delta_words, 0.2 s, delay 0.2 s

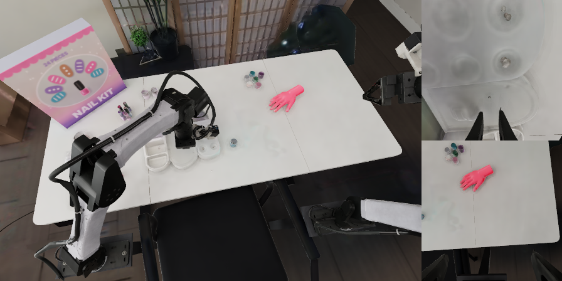R 443 398 321, -7 87 48, 99 1 12, 92. L -88 657 301, -1 100 -1, 14 -1 -99, 16. Camera 724, 0 90 43, 100 0 0

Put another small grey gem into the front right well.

R right 0 tipaway 0 L right 3 down 22 away 4 tipaway 0 close 1
